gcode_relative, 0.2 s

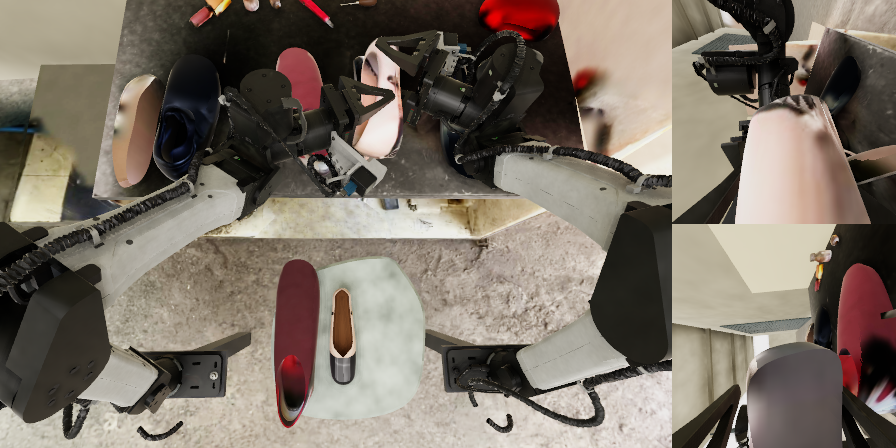R 482 -77 223, 50 87 -4, -7 -1 -100, 92. L 407 -74 223, 35 -93 -14, -10 11 -99, 65. Camera 135 2 638, 23 -1 -97, -2 -100 1

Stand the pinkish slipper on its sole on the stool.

T1 G91 G1 X-0.1 Y0.1 Z1.0 A-0.3 B-0.5 C0.1 S93.1
T2 G91 G1 X0.6 Y-0.6 Z0.5 A-0.1 B-0.2 C0.0 S35.9
